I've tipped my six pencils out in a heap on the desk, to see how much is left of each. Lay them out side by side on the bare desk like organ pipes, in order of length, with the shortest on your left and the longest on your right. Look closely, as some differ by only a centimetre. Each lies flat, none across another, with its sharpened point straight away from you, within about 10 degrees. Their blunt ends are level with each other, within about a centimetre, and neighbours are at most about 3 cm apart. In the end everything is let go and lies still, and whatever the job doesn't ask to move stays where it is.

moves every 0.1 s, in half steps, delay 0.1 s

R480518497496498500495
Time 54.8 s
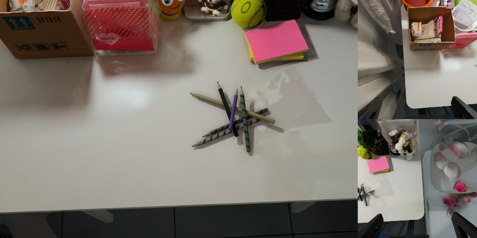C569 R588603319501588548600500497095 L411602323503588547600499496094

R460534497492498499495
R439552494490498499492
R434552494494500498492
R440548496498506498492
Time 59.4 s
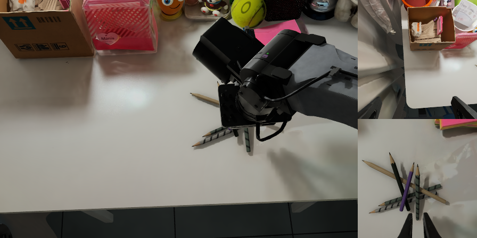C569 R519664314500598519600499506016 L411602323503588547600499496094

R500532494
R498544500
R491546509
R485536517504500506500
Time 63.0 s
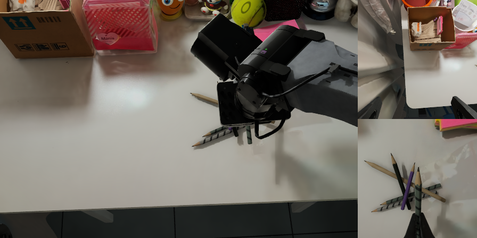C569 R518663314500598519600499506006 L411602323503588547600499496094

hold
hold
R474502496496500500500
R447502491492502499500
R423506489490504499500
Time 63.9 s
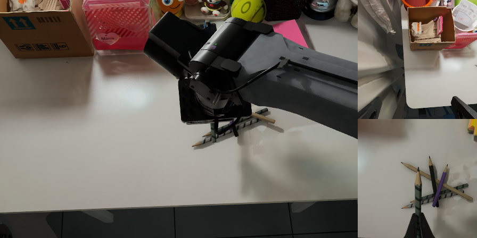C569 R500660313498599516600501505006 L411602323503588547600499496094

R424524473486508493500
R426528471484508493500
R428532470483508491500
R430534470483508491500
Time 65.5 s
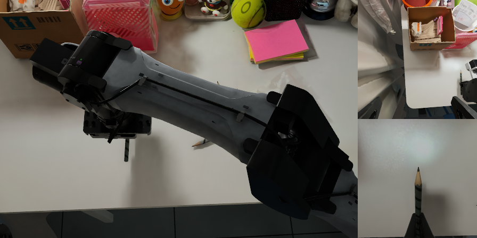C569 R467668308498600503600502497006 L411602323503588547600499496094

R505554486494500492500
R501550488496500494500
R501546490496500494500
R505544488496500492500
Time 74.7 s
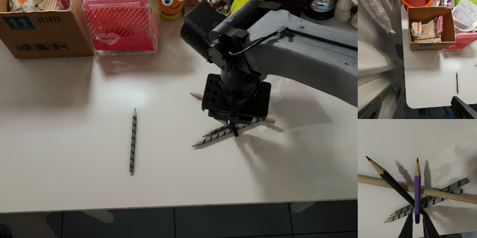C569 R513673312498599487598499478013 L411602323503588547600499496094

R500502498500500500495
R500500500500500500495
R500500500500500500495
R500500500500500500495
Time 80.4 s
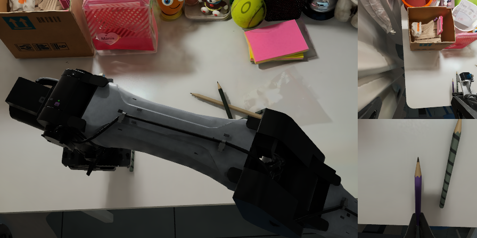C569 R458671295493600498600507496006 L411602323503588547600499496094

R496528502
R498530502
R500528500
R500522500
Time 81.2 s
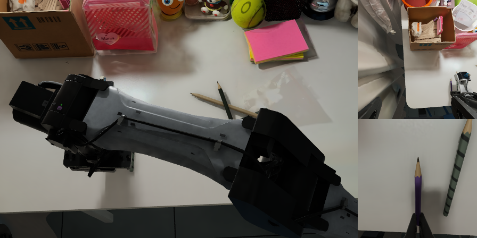C569 R457674296492600499600508496006 L411602323503588547600499496094

R502514500
R502512500
R500506500
R500506500
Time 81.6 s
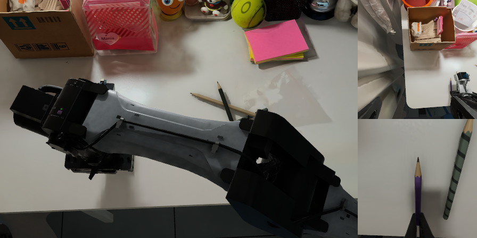C569 R457675296493600500600507496006 L411602323503588547600499496094

R502504500
R502504500
R502504498
R502504498
R502504498
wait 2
R496508500
R492512502
R492514502
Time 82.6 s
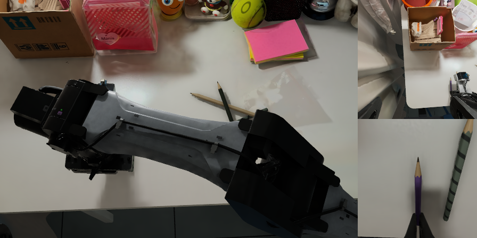C569 R458677296494600500600506496006 L411602323503588547600499496094

R490508503
R490502503
R492502502
R492502502500500502514
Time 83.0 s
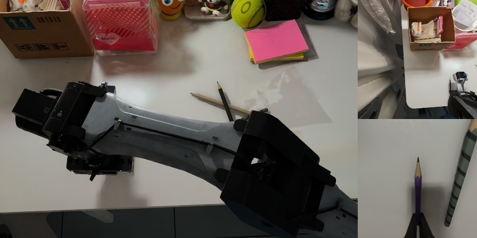C569 R458677296495600500600505496006 L411602323503588547600499496094

R492502502500500502511
R494502502500500502506
R498502502
R498502502
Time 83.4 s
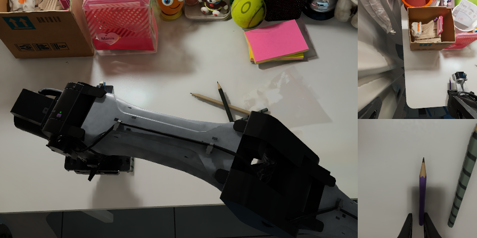C569 R457677296493600500600507496016 L411602323503588547600499496094

R498502502
R498494502
R498484502
R500464502
R500446502
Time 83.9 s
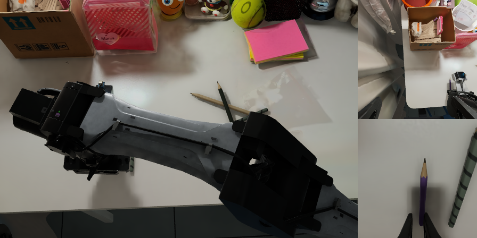C569 R456677296493600500600507496016 L411602323503588547600499496094

R526438506502494500505
R551442513504490498505
R579444519504486496500
R578420535508486503500
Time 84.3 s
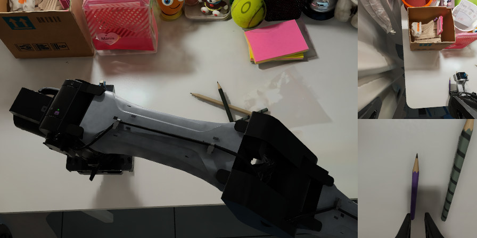C569 R461675295498600498600502500021 L411602323503588547600499496094

R573416544510486507500
R569418546513486511500
R569424540513482511500
R564432534511482509500
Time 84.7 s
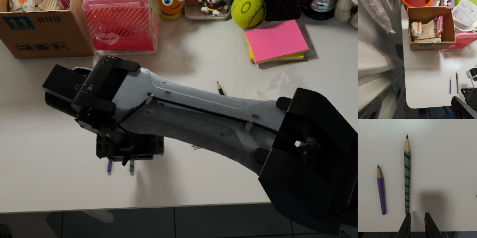C569 R475670300500600499600500504021 L411602323503588547600499496094

R566436536511482509500
R570442538513482509500
R570448534512484507500
R570450536512482507500
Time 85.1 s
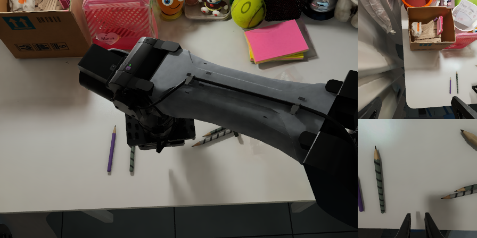C569 R485667304501600500600499510021 L411602323503588547600499496094

R570454538513482509500
R568458534512482507500
R572462534512482507500
R566466532512482507500
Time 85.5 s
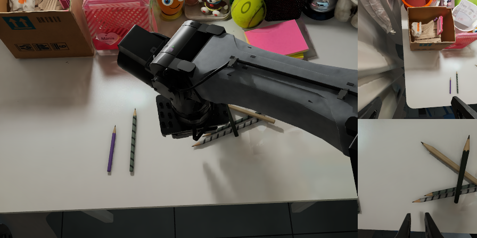C569 R499665309502600502599498516021 L411602323503588547600499496094

R562468530512484507500
R546468525510486507500
R535468522512486507500
R529468518512486507500
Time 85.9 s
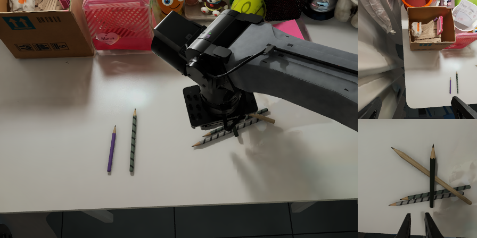C569 R508666312503600503598497521021 L411602323503588547600499496094

R529470516510486507500
R527468516510488507500
R521468513510490507500
R513474509510492507500
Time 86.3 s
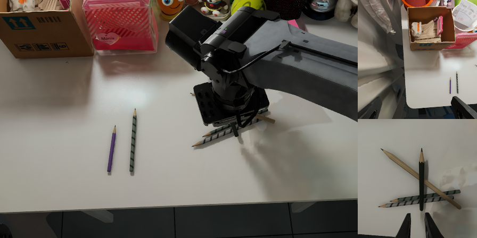C569 R512666314503600504597496526021 L411602323503588547600499496094

R506478508510494507500
R504482508508496507500
R502486508508498507500
R502484508508498507500
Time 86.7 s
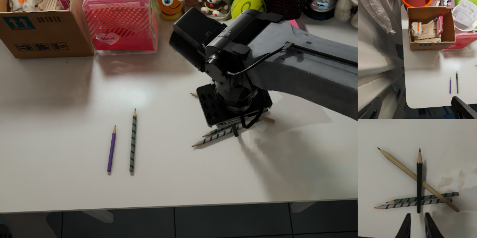C569 R512668314502600505596497528021 L411602323503588547600499496094

R502482506508500507500
R502478506506500506500
R504476506506500506500
R504476506506500506500
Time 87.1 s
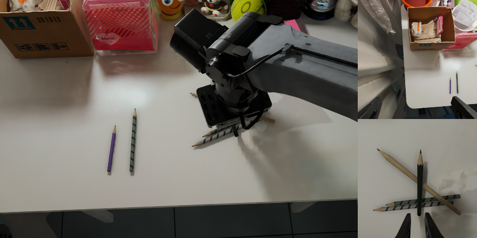C569 R512668314502600505596497528021 L411602323503588547600499496094

R504476506506500506500
R504476506506498506500
R502478504506498506500
R500486502
hold
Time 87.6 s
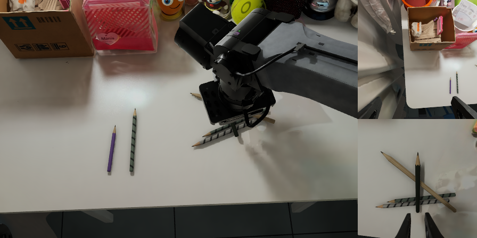C569 R513665315499600508596499528021 L411602323503588547600499496094

R500504500
R500506500
R500504500
R500504498
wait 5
R500518502
R500532504
R498546506
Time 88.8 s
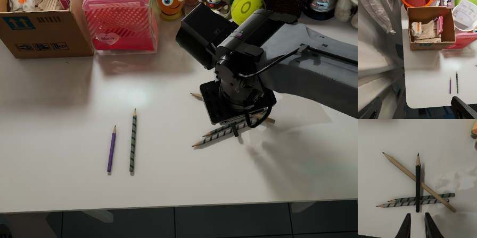C569 R513666315498600509596499528021 L411602323503588547600499496094

R499552508
R497550508
R499542508
R497530508
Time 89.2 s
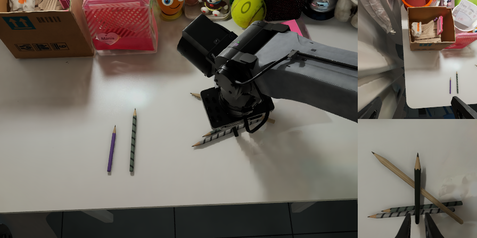C569 R513672315499600508596499528021 L411602323503588547600499496094

R496524506
R498518504
R500516502
R502514502
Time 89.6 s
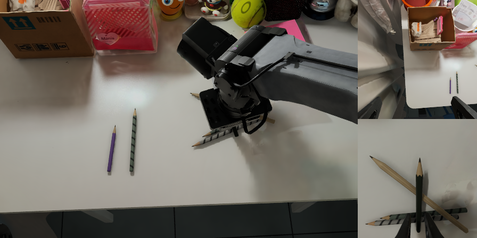C569 R512674316498600509596499528021 L411602323503588547600499496094

R502512500
R504512500496500496495
R504514500496502496495
R502510500496502498492
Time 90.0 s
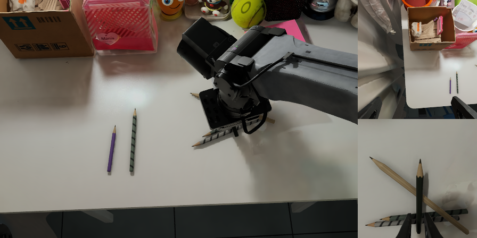C569 R512675316499600509596499528017 L411602323503588547600499496094

R500502500498500500493
R498496500500500500494
R496496500500500500495
R496496500500500502495
